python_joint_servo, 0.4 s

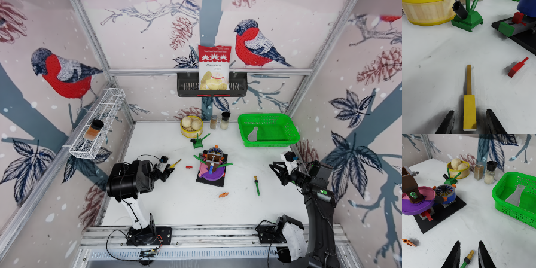R joints -27 43 38 -35 -55 -34, 248 -276 228, 76 53 -38, 57 -82 1, 21. L joints 10 107 25 43 45 30, 356 248 16, 66 -60 -45, -67 -74 1, 35. Camera -127 74 901, 65 -1 -76, -1 -100 1
right.servo_j([-0.468, 0.748, 0.671, -0.608, -0.952, -0.597])
right.gripper.move(0.021)
left.servo_j([0.177, 1.861, 0.436, 0.749, 0.790, 0.517])
left.gripper.move(0.035)

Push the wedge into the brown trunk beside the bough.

right.gripper.move(0.020)
left.servo_j([0.178, 1.861, 0.432, 0.758, 0.790, 0.517])
left.gripper.move(0.000)
